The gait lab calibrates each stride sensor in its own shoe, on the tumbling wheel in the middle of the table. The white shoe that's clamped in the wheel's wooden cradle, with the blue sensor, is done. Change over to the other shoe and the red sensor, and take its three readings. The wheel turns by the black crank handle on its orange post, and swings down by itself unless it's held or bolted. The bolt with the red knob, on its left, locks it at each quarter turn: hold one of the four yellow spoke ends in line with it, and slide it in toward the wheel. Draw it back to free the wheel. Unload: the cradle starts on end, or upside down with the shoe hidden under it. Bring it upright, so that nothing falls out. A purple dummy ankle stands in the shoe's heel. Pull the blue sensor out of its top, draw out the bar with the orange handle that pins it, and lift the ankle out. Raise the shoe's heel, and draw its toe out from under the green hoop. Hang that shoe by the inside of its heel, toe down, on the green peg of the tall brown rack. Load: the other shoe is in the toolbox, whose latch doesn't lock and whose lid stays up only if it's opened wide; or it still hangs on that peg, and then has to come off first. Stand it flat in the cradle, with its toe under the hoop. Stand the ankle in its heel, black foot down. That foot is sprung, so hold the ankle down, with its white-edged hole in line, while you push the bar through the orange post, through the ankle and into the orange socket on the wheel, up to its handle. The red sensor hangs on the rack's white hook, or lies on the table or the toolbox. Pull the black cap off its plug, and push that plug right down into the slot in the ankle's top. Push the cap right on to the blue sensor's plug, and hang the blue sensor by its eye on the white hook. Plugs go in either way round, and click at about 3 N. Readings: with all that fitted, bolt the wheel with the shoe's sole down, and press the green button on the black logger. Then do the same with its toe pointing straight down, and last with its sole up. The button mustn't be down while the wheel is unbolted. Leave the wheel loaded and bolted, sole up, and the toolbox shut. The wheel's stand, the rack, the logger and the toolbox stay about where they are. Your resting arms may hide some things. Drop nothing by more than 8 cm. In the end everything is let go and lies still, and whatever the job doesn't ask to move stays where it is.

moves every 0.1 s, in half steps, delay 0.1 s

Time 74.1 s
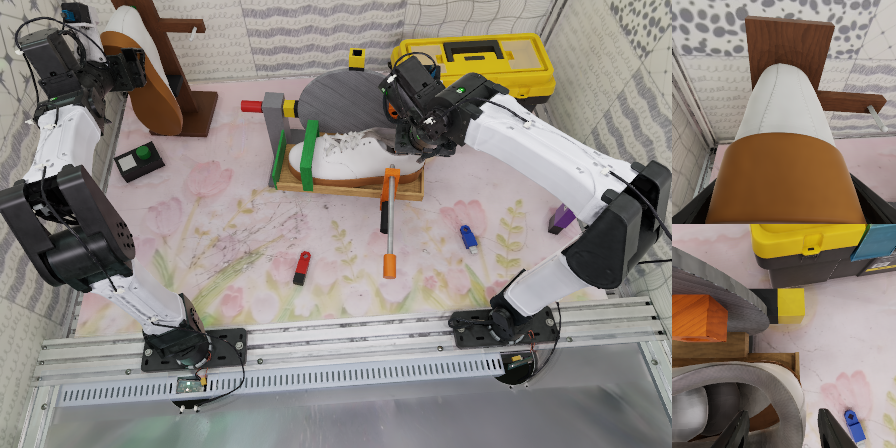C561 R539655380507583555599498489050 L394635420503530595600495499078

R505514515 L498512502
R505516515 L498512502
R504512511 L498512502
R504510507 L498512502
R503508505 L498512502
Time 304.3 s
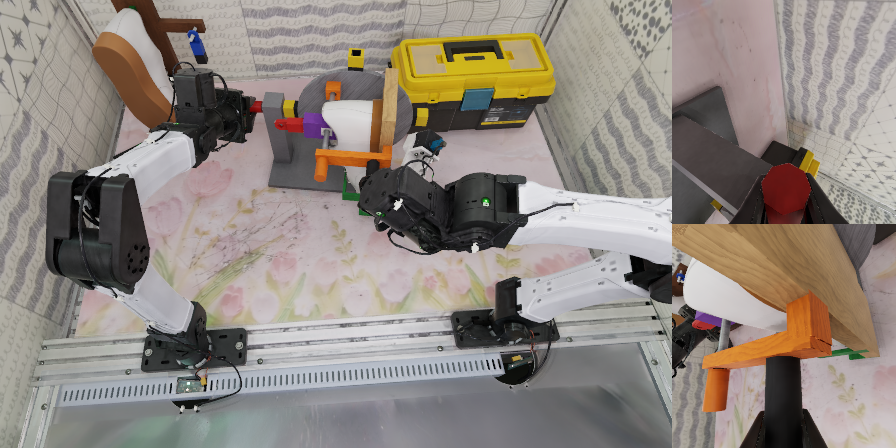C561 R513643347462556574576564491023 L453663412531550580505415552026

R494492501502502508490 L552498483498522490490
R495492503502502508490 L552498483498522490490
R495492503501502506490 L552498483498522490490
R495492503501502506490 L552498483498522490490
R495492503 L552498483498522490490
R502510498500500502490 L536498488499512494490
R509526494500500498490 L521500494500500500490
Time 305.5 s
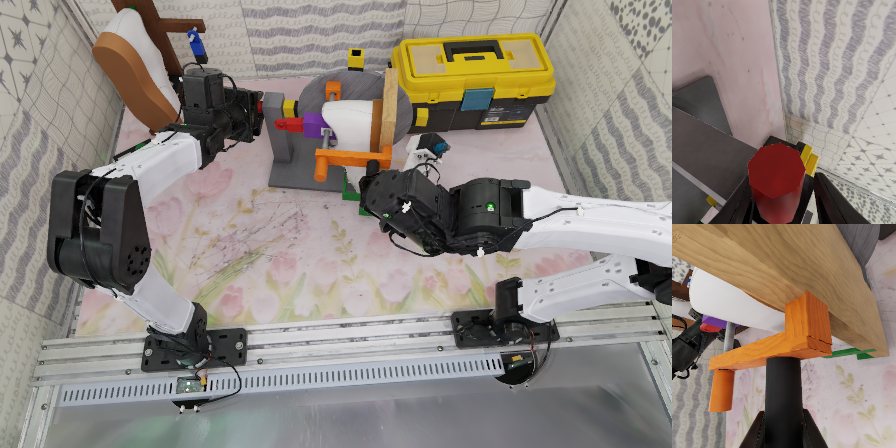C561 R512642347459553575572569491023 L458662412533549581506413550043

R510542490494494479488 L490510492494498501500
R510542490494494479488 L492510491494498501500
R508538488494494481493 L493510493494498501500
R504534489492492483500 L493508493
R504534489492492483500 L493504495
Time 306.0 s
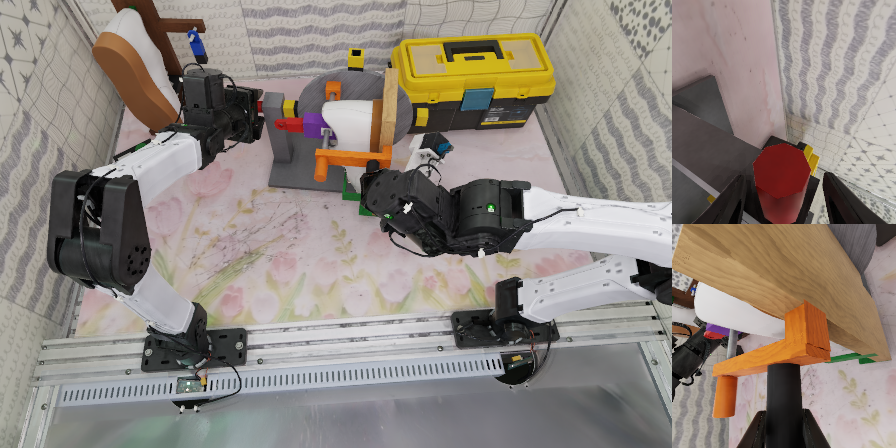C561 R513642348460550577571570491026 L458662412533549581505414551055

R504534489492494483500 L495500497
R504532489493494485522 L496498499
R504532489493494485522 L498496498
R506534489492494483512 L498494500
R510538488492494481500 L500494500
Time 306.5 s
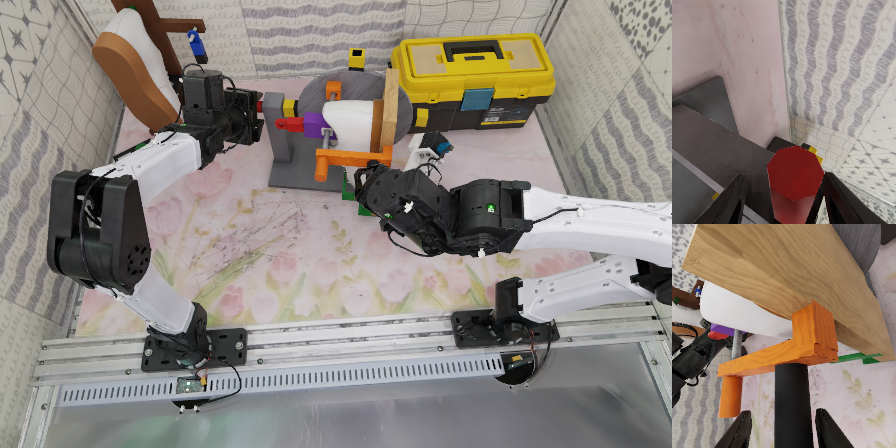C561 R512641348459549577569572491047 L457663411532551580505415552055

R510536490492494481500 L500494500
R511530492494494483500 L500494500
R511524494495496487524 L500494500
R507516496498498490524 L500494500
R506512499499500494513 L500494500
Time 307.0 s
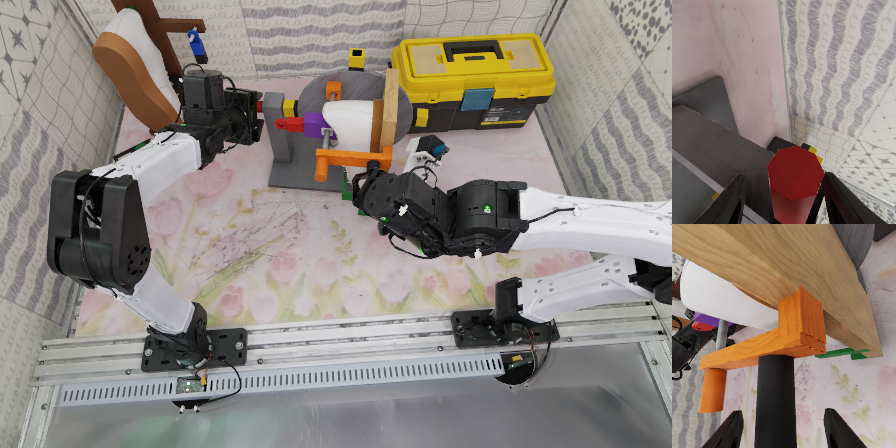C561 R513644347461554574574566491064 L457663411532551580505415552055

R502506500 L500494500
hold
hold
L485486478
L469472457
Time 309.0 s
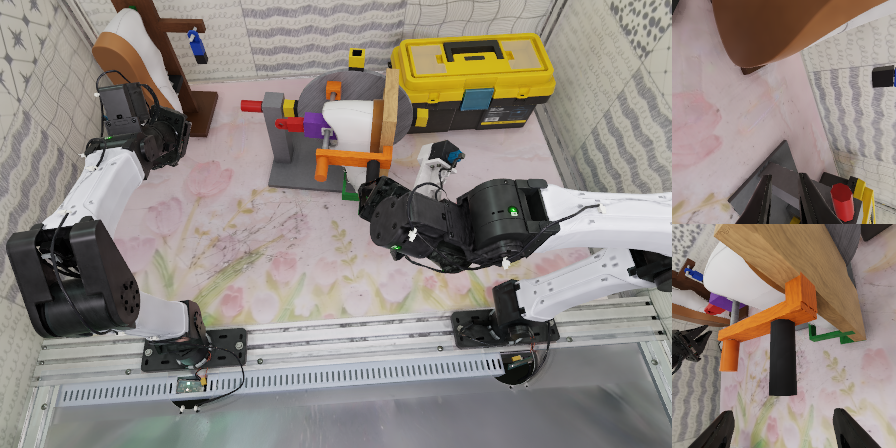C561 R516638337461556573576564491070 L419662396507563577535426557018

R507484507 L434524507491508537495
R507484505 L429526512490508539496
R505486505 L426528515490510541500
R505490503 L434522517493510536500
R503496504 L429526521492510538496
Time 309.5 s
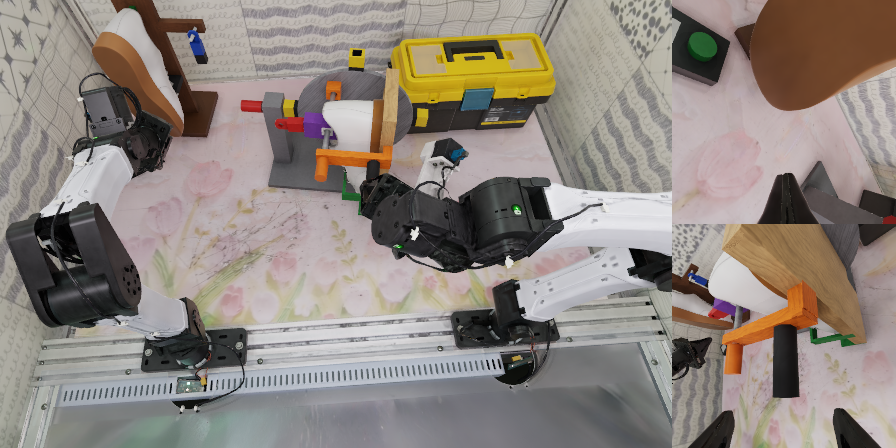C561 R517636338461555574576565491070 L406668395496568573550438560003

L426526527494510542500
L433522532495510538500
L430528537496510540500
L431526541496510540500
L429526543496510540500
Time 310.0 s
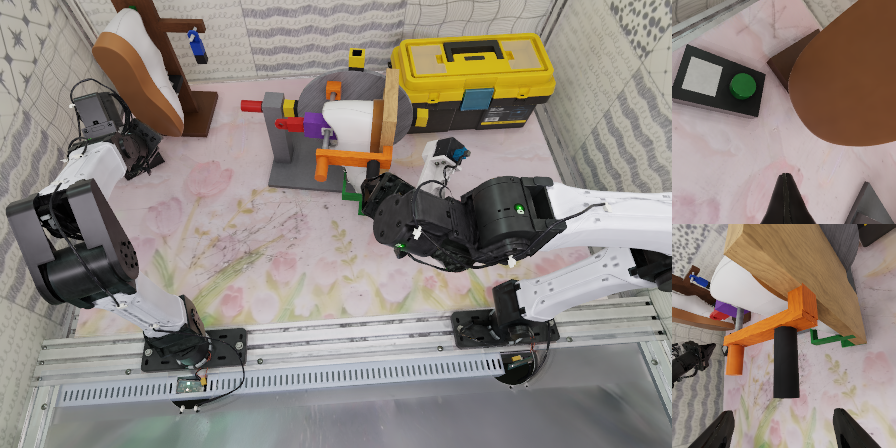C561 R517635338461555574575565491070 L394676397486572568563453562000

L437526541497508535500
L449520541498508531500
L459514539501506526500
L462510536502506522500
L466506533502504520500
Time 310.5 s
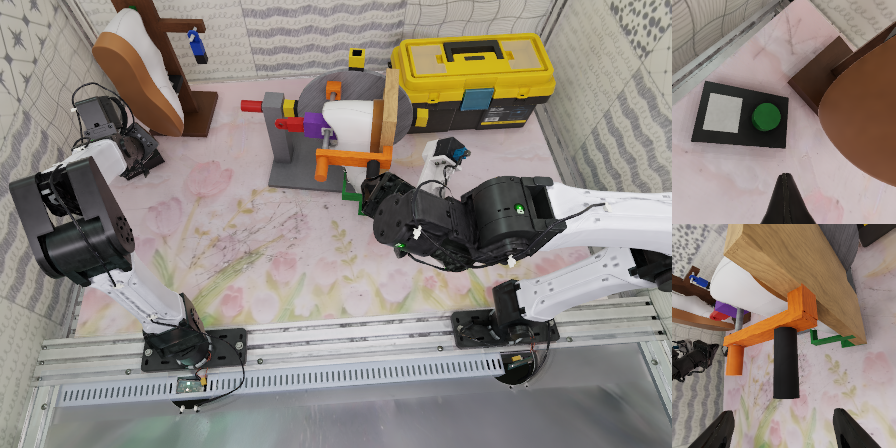C561 R517635338461555574575565491070 L386683400478572566572467561000

L470506531502502518500
L473504528501502516500
L475506528501502514500
L475506528501502514500
L477506525500502512500
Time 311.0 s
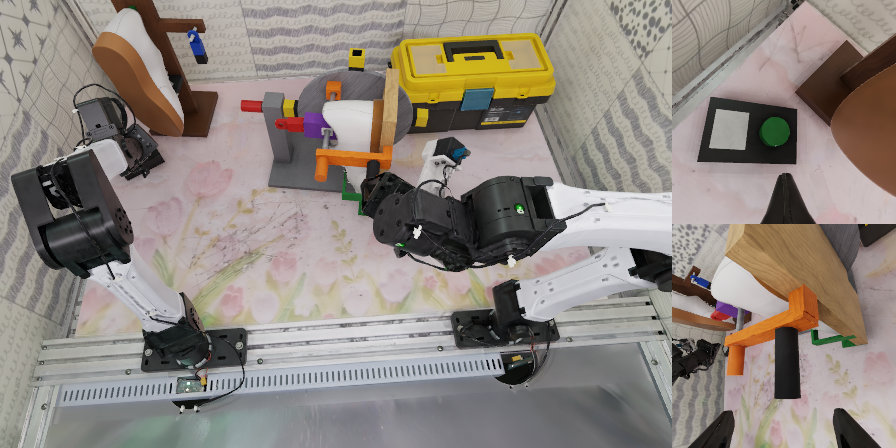C561 R517635338461555574575565491070 L383686402474571565575472560000

L480504522502502510500
L484500520502502508500
L486498519502502508500
L488498519501502506500
L488500519501500506500
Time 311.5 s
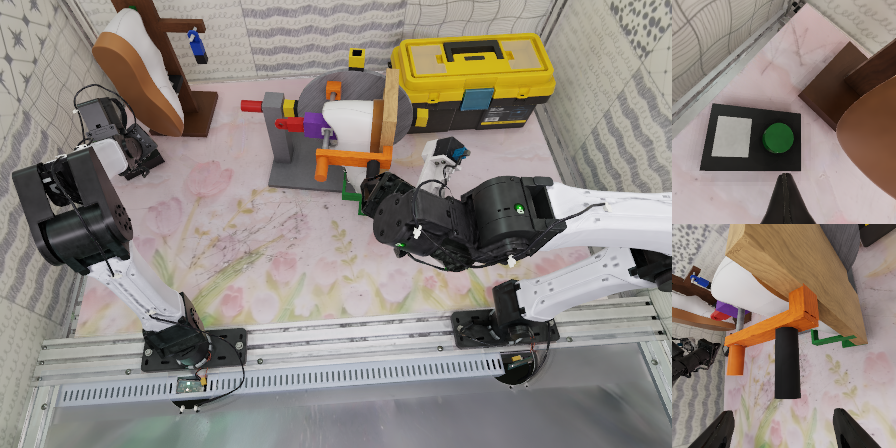C561 R517635338461555574575565491070 L382686403473571565576474560000

L488500519
L491502514
L495500507
L499498504
hold
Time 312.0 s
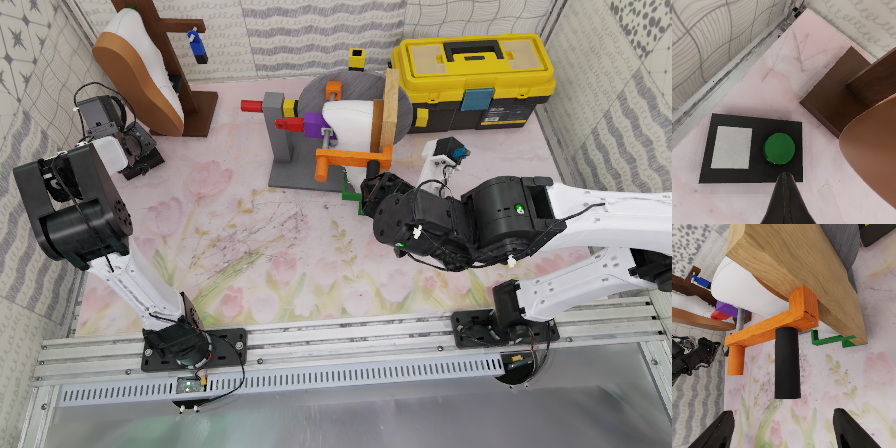C561 R517635338461555574575565491070 L380687405471570565576475560000

hold
hold
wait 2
L497512513498510498500
L491522524498518498500
L490522522498518498500
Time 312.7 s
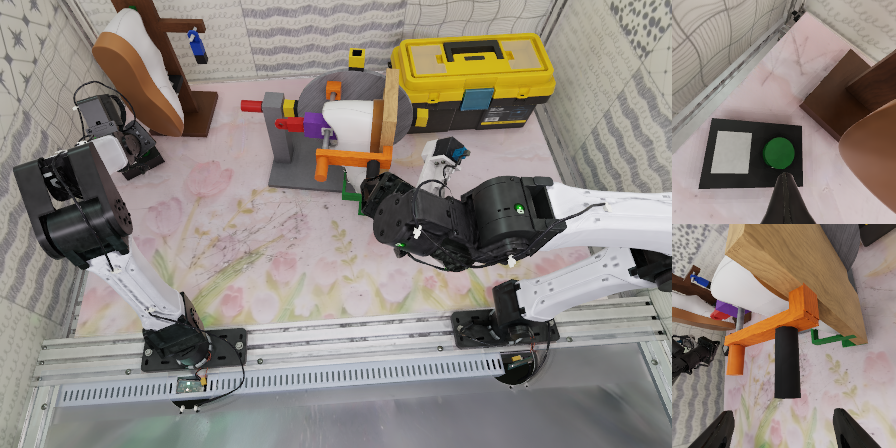C561 R517635338461555574575565491070 L379687407471570566577476559000

L493522518497520496500
L499516516497520496500
L500512518499520496500
L503516514497518495500
L505516505497514495500
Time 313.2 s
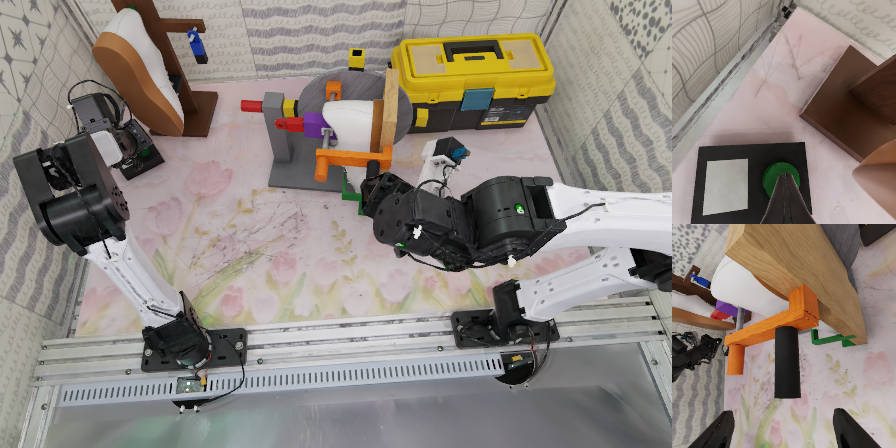C561 R517635338461555574575565491070 L376690411476570567582478553000

L508518500497510495500
L509520494496508493500
L509524494496506493500
L507524494497504495500
L507520494499504494500
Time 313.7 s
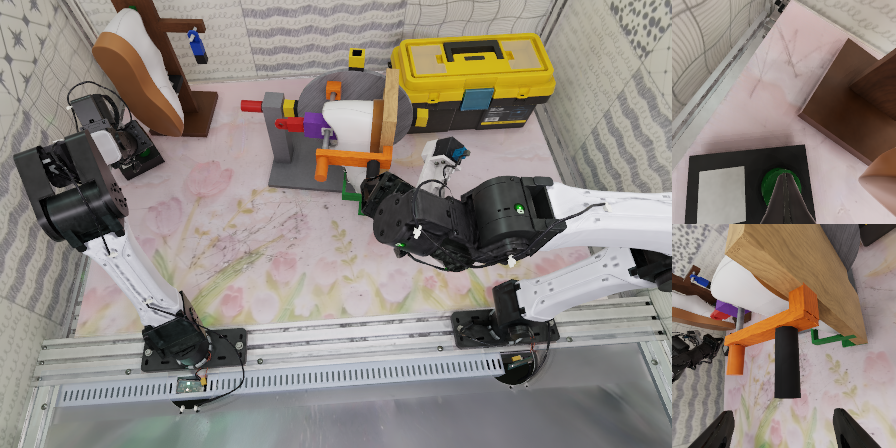C561 R517635338461555574575565491070 L376693412480571567584478549000

L507512494499504496500
L507510494
L507510494499504494500
L507512494499502494500
L507512493
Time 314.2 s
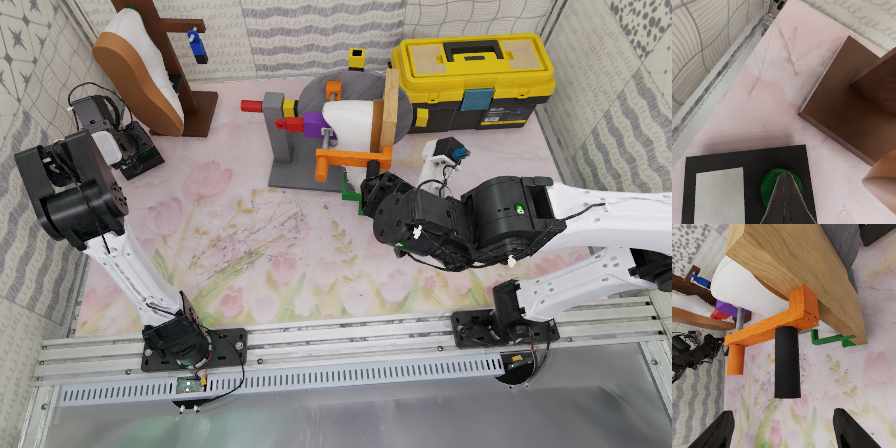C561 R517635338461555574575565491070 L376693413480571568585478548000

L505512493
L505510493
L503508495
L501504496
hold
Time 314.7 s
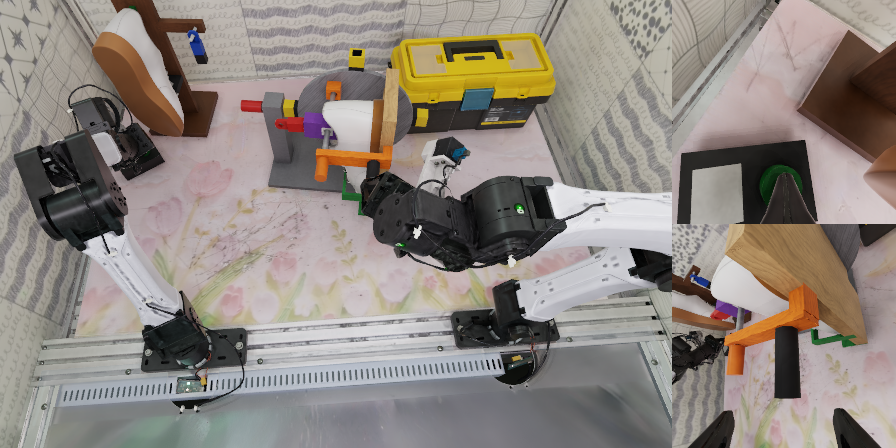C561 R517635338461555574575565491070 L377694412482572568585476548000

hold
L501512496498500498500
L502524491493500497500
L507536484491500496500
L510542478489500496500
L510540478489500496500
L512546471484500493500
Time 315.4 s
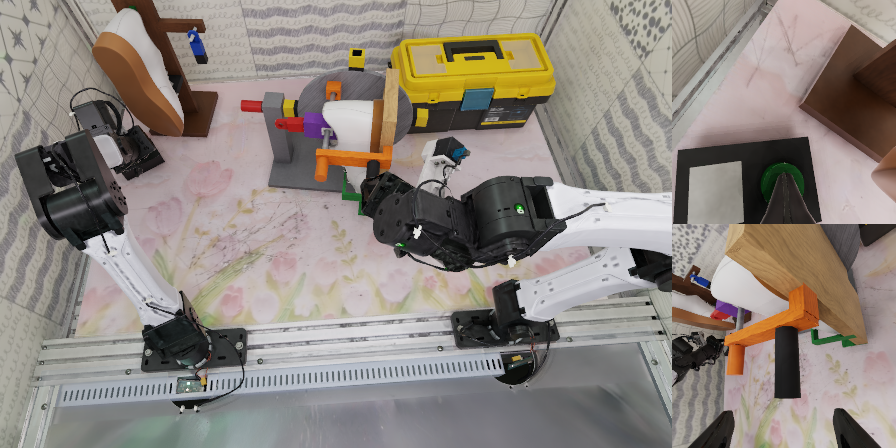C561 R517635338461555574575565491070 L377696412482572567585476548000

L514552467482498491500
L515558462478498492500
L515558462478498492500
L516562460476498491500
L518566458476498491500
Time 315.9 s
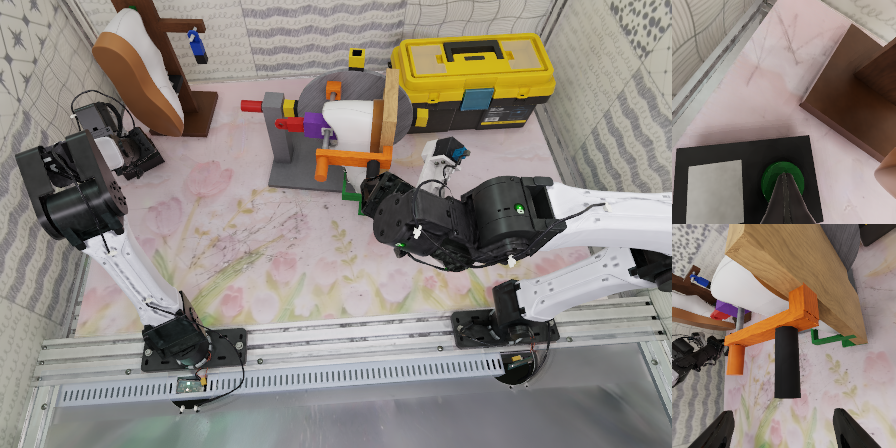C561 R517635338461555574575565491070 L377696411482571568585476547000

L519570453473498489500
L521576451471498490500
L522580447469498488500
L522580447469498488500
L522580447469498488500
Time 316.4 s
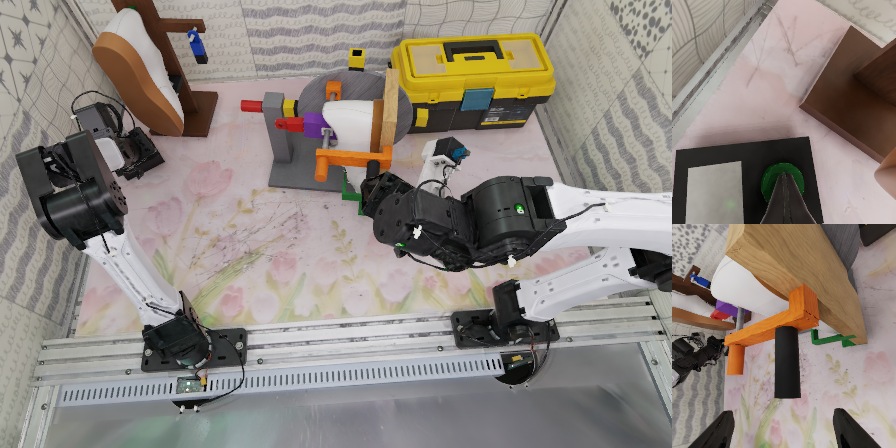C561 R517635338461555574575565491070 L377696411482570569585476547000

L522580447469498486500
L521580445469498486500
L521580445469498486500
L522580447467498486500
L521580445467498486500
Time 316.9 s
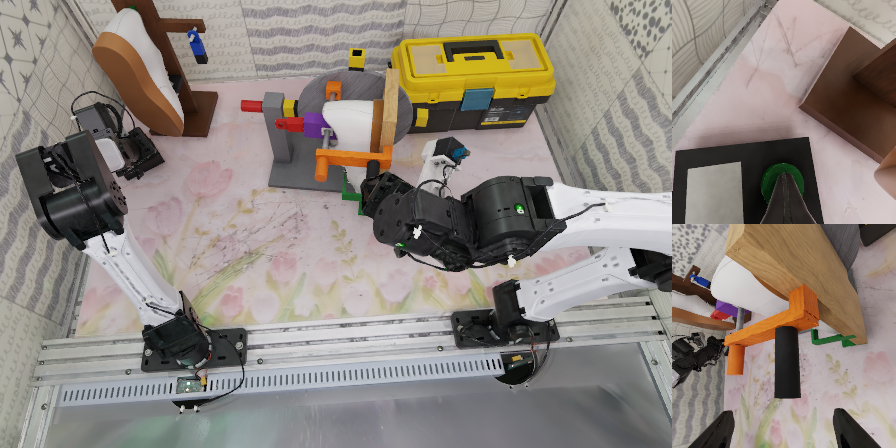C561 R517635338461555574575565491070 L377696412482570569585475547000

L521580445467498488500
L521580445467498486500
L517554456476498491500
L512526467484498493500
L509500476491500498500
L505472485500500500500
L510430469
L514396456
L535404442500496488514
L552420436506496478505
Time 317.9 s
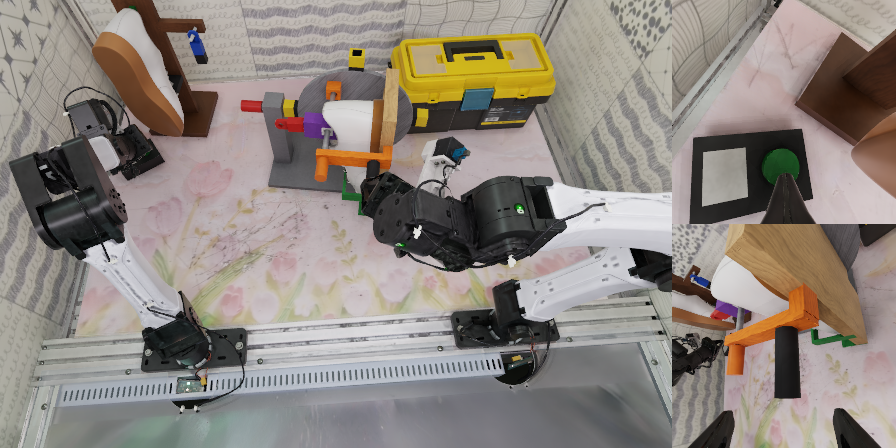C561 R517635338461555574575565491070 L378689408482570569585475547002

L561456437505494473500
L572478441503494465506
L578472451507492462512
L576462464509492463507
L582450473511492463515
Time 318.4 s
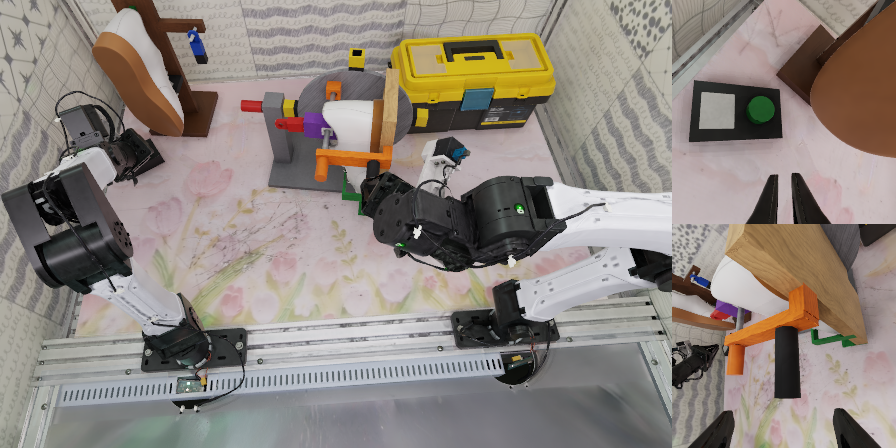C561 R517635338461555574575565491070 L388682397491570571577460550012

L588448480510492461515
L584456481509492463508
L584456483507492462514
L587456486506492460513
L579458488507492464507
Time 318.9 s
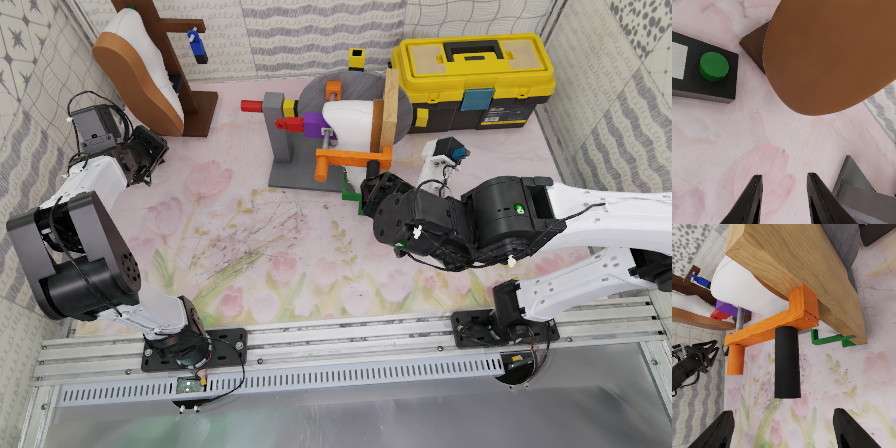C561 R517635338461555574575565491070 L403674394502566575564442550036

L584456491507492462513
L584456493504490460513
L579456496505492462506
L579456498502492461511
L580454500502490461511
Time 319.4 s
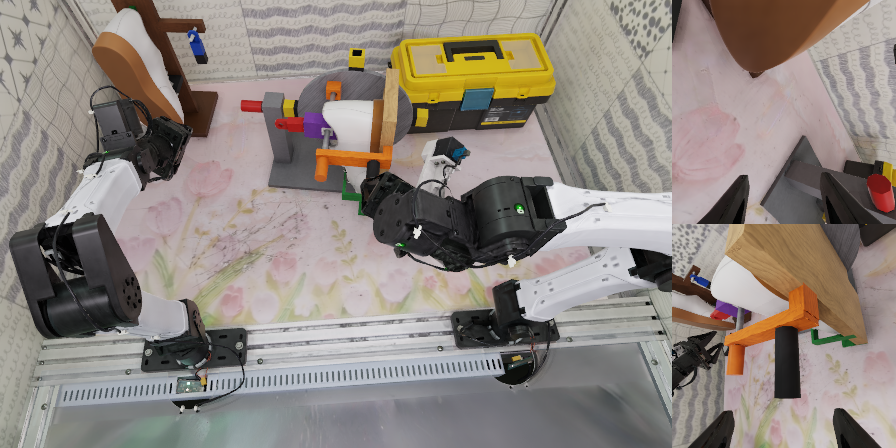C561 R517635338461555574575565491070 L419668394514562577548428549054

L574456501503492463506
L577450507505492462500
L576442513504490460500
L569440517507490464500
L568434523509490465500
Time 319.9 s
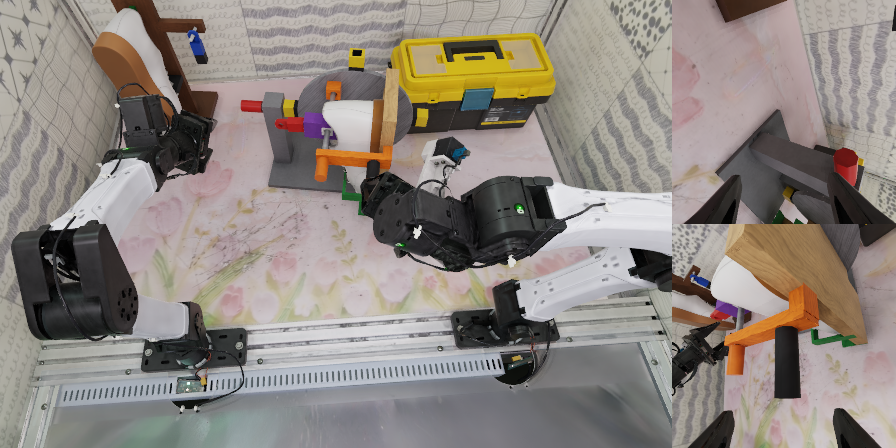C561 R517635338461555574575565491070 L435666394525560576529420553062

L559432527510490467500
L553434530510490469500
L542442528509492476500
L529460531509492482500
L521468531508492488500
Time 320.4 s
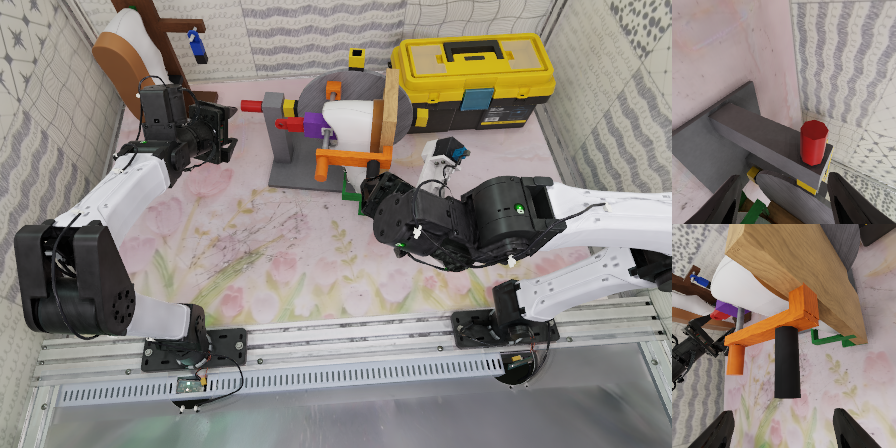C561 R517635338461555574575565491070 L446661397534555577512417554062

L517472533509494494500
L515468532509496496500
L510464531512496498500
L510466529512496498500
L512468528512496498500
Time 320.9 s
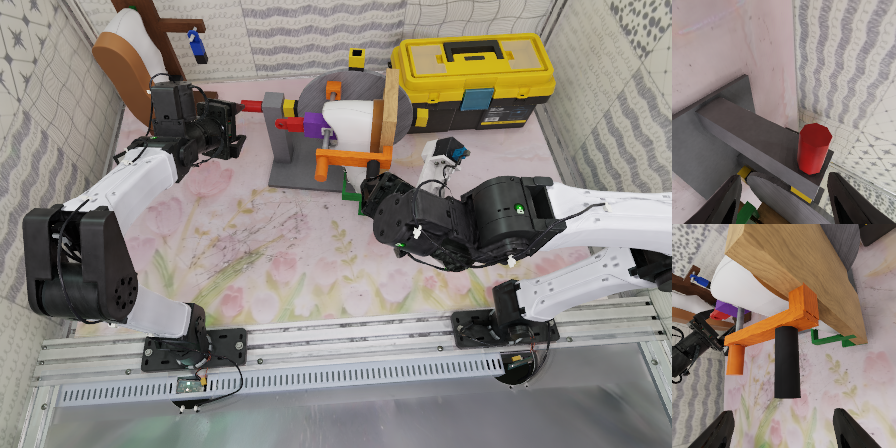C561 R517635338461555574575565491070 L449662400536554576507417555062

L512468528512496498500
L507466523512496500500
L504462520513496502500
L501460516511496502500
L501462514511496502500
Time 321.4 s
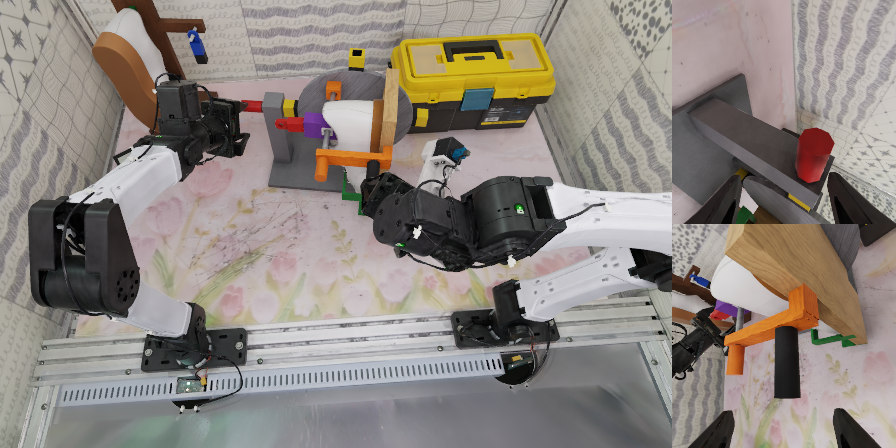C561 R517635338461555574575565491070 L451663402536553577506417555062

L503464514510496500500
L502468512508498500500
L502470510508498500500
L500478508506498501500
L500490502
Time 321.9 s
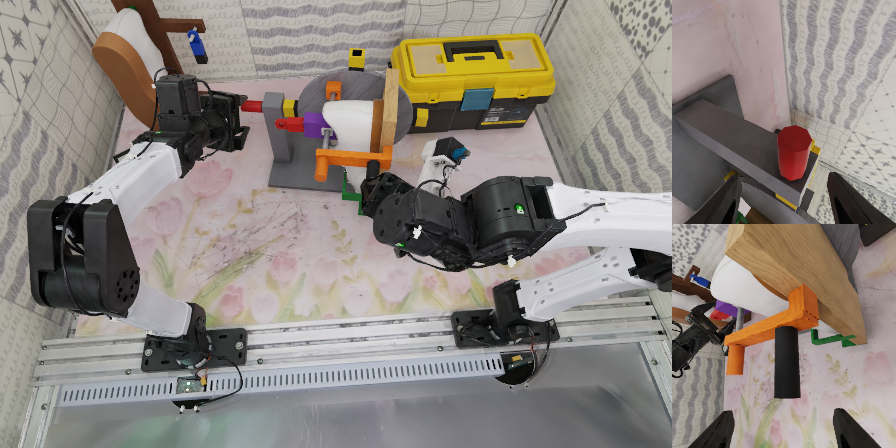C561 R517635338461555574575565491070 L451659404535551579506415552062

L500496498
L500496498
L500496498
L500496498
L500496498
L500496498
L500496498
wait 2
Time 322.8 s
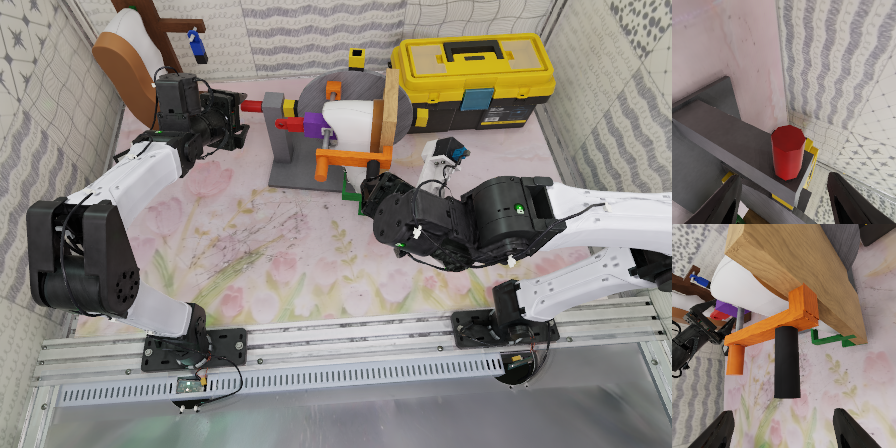C561 R517635338461555574575565491070 L451658404535550579506414551062

hold
hold
hold
R497510513500502502486 L504510520500500500490
R493520526501502504486 L507518535500500500490
R493518524501500504492 L508520537498500500494
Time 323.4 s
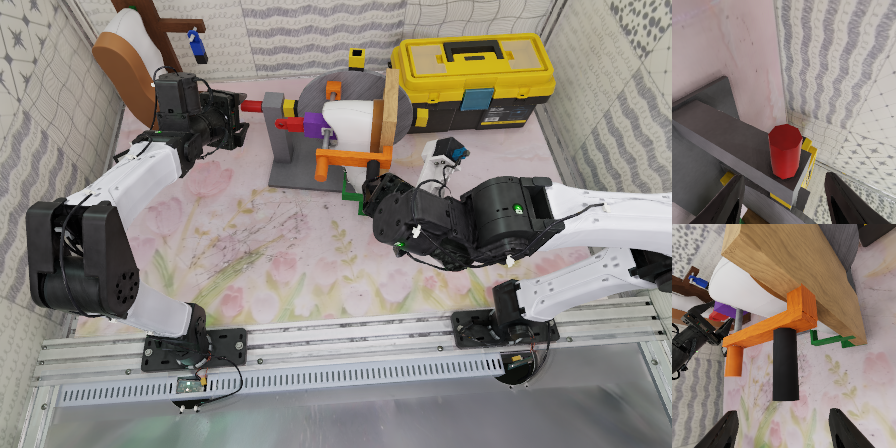C561 R517637339462555575575565490061 L451658405535549580505414551055

R484510520501496506500 L512526536
R477502515502494508500 L513524532
R477504517502496508500 L513522532
R480502512501496506500 L510520529
R482500510501494506500 L506516519
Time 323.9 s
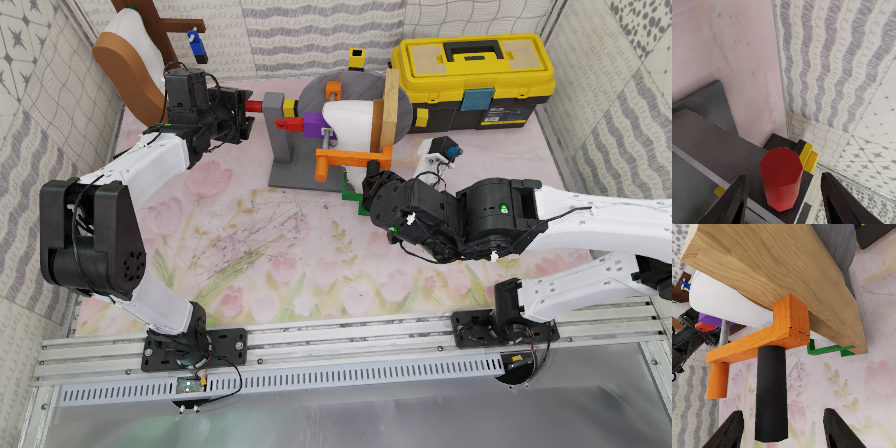C561 R517641344463554575575566489057 L453661410535550579506414551053

R482502510501494504500 L503512514
R482504512 L502510510
R482502512 L502512510
R480502512 L502512510
R483502508 L504514509
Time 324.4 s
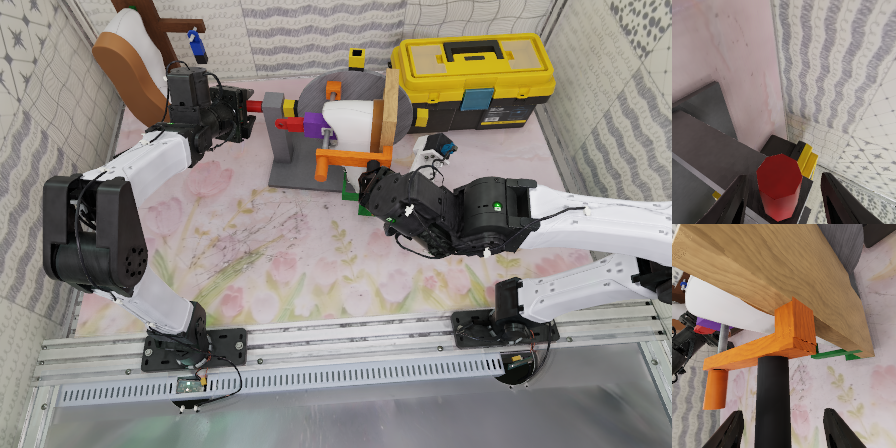C561 R515642346462554575574566490057 L453661411535549580506414551053

R484502503 L504512507
R485502499 L503510504
R488502500
R490500500
R490500500
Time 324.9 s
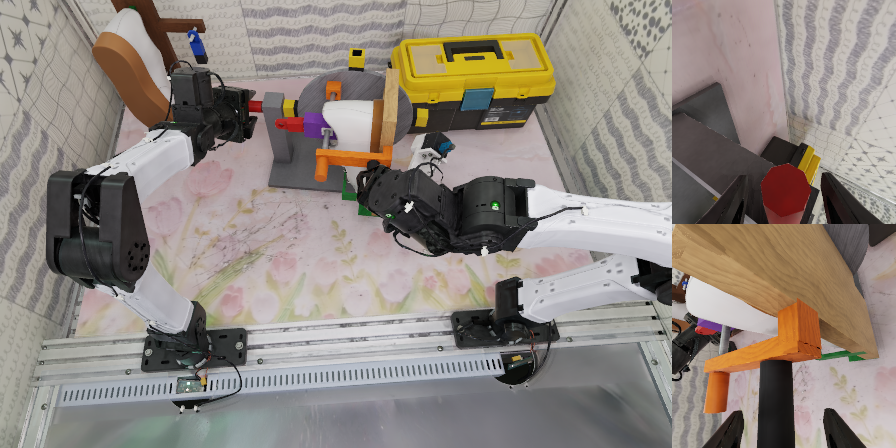C561 R514642347461553575574567491057 L453663412535550579506415552053

R492500500
R494500499
hold
hold
hold
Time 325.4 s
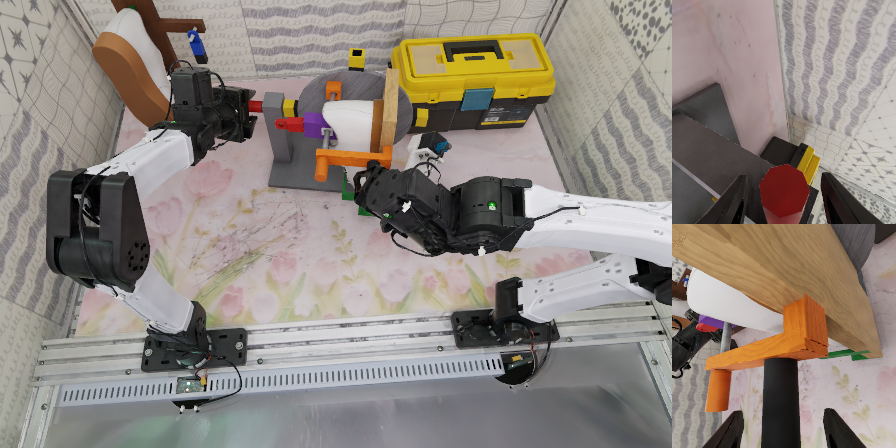C561 R513642347460553574574567491057 L453663413535550579506415552053

R500500500500502500460 L500500498500500500460
R500500500500502500460 L500500498500500500460
R500498500500500500463 L500500498500500500467
R504500501500502500479 L500498500502500500475
R502500500500502500479 L500498500502500500475
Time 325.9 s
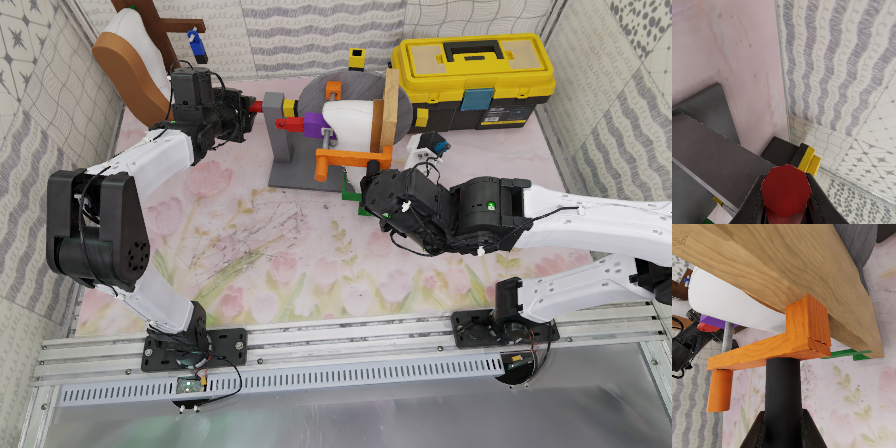C561 R513642347460553575573567492023 L453663412535551579506415552026

R502500500500500500479 L500500500502500500475
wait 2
L486498501
L472500504502496502490
L476500503
L464500505
L458500506503494504490
L455500507503494504490
L464500505501494504490
L464500505501494504490
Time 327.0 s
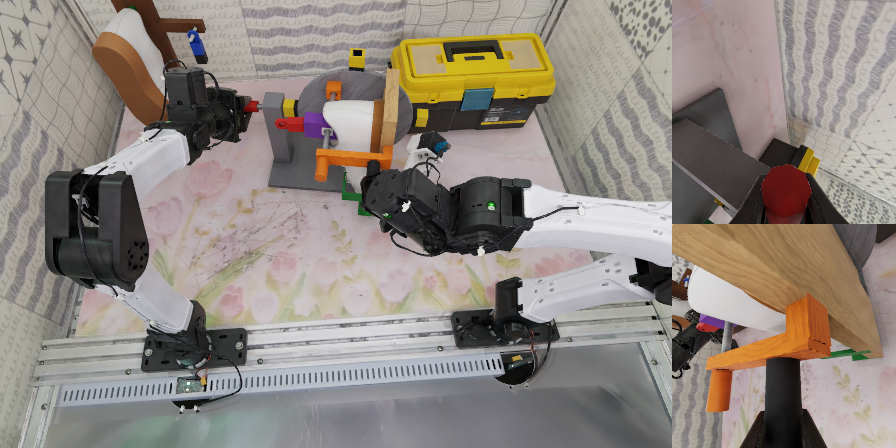C561 R513642347460553574574567492023 L451663413534550579505415552026

L465500507501494504490
L463500508501492504490
R496496501 L461500508501492504490
R492492502501502506490 L461500508501492506490
R490492502501502506490 L465500507501492506490
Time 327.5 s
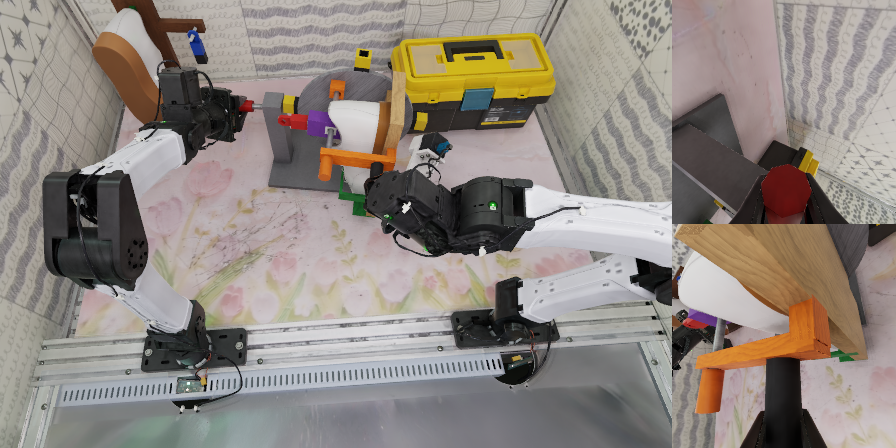C561 R515643347462555574576565491023 L448663413534550579505415552026

R490492502501502506490 L469500506501492504490
R491492504501502506490 L467500507501492504490
R491492504501502506490 L467500507501492506490
R493492504 L469500506501492506490
R495494503 L467500507501492504490
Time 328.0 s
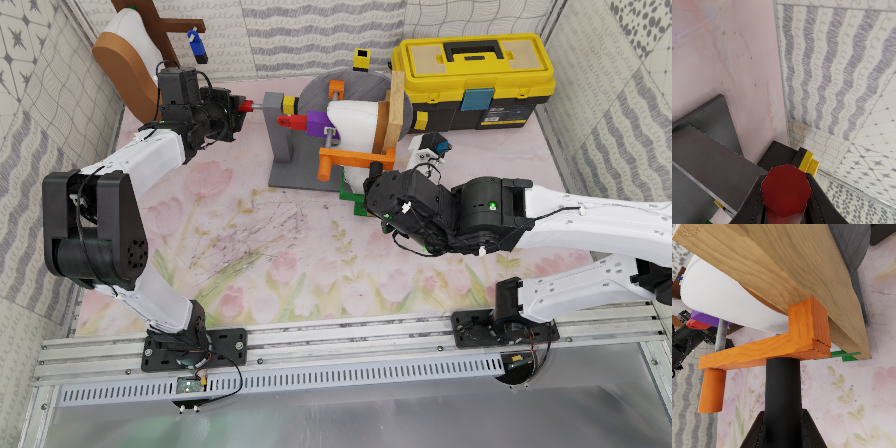C561 R514643347461554574575566491023 L448663413534550579505415552026

R496496501 L469500506501492504490
R498496500 L469500506501492504490
L469500506501492504490
L471500506501492504490
L469500506501492504490
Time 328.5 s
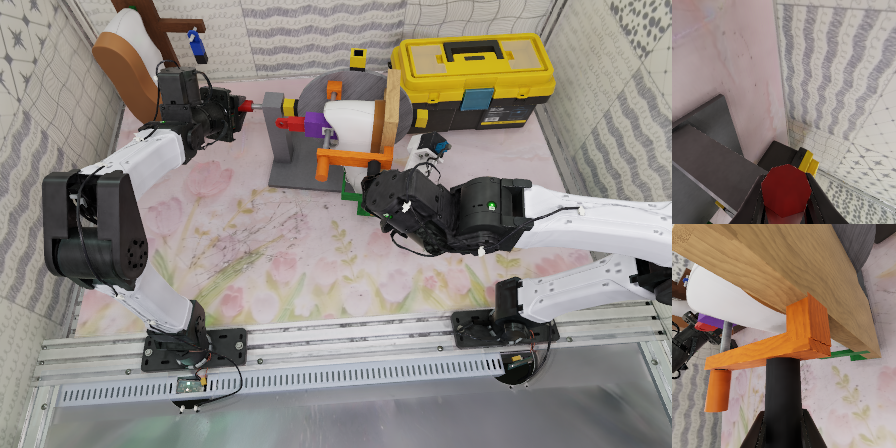C561 R513643347460553575574567492023 L448663413534550579505415552026

L469500506501492504490
R480490502 L476500505501494504490
R458480504500500502490 L484500503500496502490
R438474506 L492500502500498502490
R430478508 L498502500500500500490
R430496508500500498490
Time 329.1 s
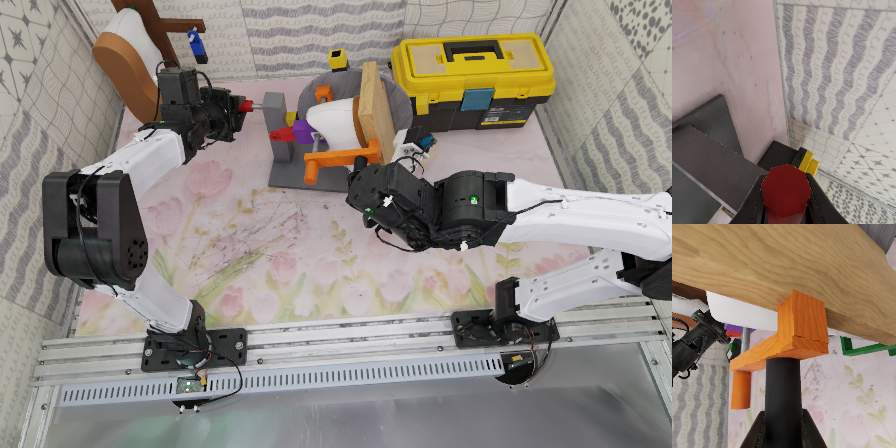C561 R508640348460553575573568492023 L448663413534550579505415552026

R434504507
R438514506
R442520508
R466516505
R472518504
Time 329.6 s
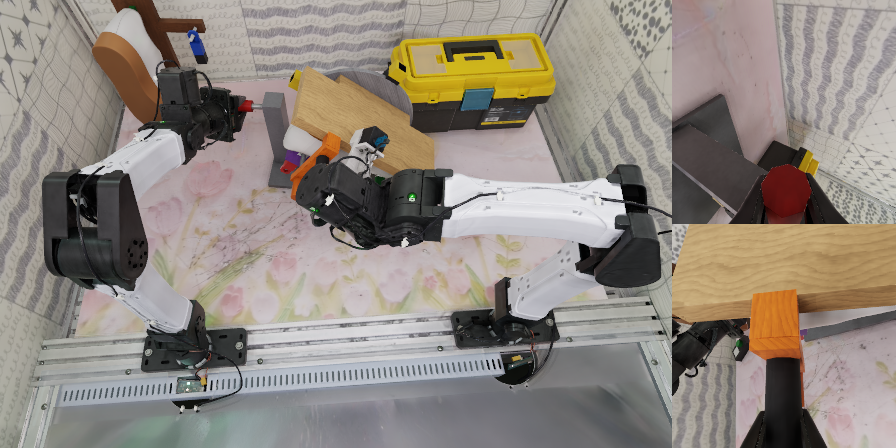C561 R491642349459553575573568492023 L448663413534550579505415552026

R478516500
R476518503
R484512501
R490510500
R494506499
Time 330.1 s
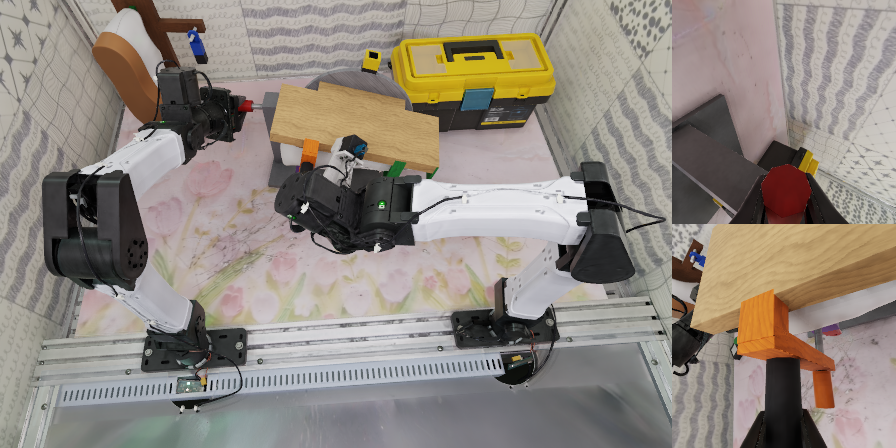C561 R484647350460553575573568492023 L448663413534550579505415552026

R496506501
R494506501
R494506501
R494506499
R494504501
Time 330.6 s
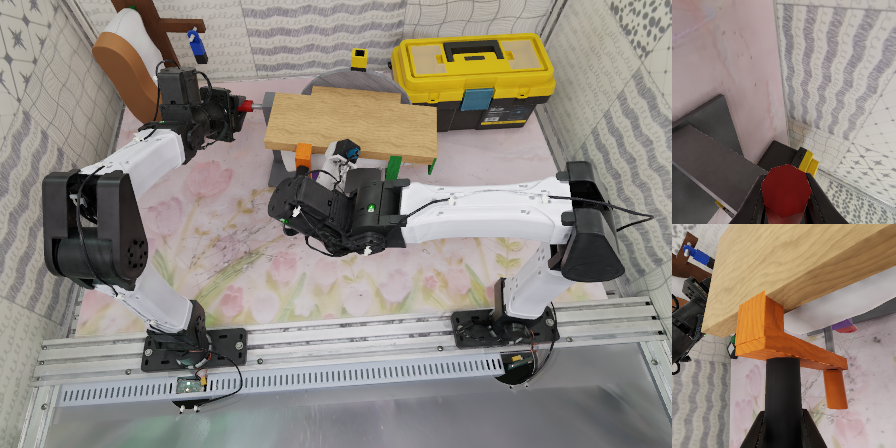C561 R482650350460554574574567491023 L448663413534550579505415552026

R496500501
R500496500
R502492500
R502490500
R502490500
